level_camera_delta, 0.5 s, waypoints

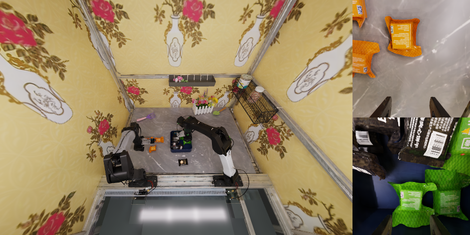R 83 819 441, 1 100 0, -5 0 100, 44. L -277 788 351, 8 100 1, 14 0 -99, 49. Camera 882, -1 77 64, 100 1 0

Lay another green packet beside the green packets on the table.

R499545499500503500499 L500500500500500500501
